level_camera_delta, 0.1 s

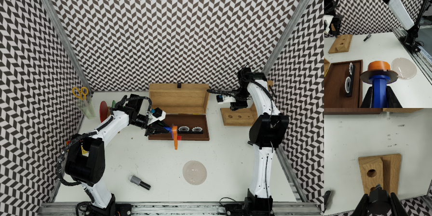R 382 741 610, -3 99 17, 4 -16 99, 32. L 10 668 420, 93 33 -16, -17 1 -99, 21. Camera 879, -1 77 63, 100 2 0

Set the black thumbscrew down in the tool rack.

R509527494489503496468 L500500500500500500479
